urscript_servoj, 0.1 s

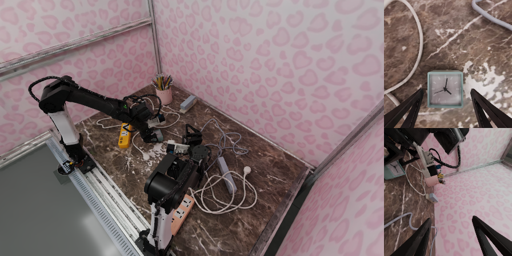R joints 16 109 41 73 -48 -75, 387 -67 172, 44 89 6, 17 -15 97, 75. L joints -29 97 53 -19 -3 -5, 335 130 36, 42 -18 -89, -40 -92 -1, 87. Camera 1 -466 826, 48 46 -75, 69 -73 0
servoj([0.2801, 1.9065, 0.7099, 1.2718, -0.8394, -1.3026]) # right
rq_move(51) # right
servoj([-0.4978, 1.6880, 0.9221, -0.3379, -0.0501, -0.0852]) # left
rq_move(18) # left

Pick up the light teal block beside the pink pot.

rq_move(48) # right
servoj([-0.4871, 1.7385, 0.9605, -0.3469, -0.0420, -0.0849]) # left
rq_move(21) # left
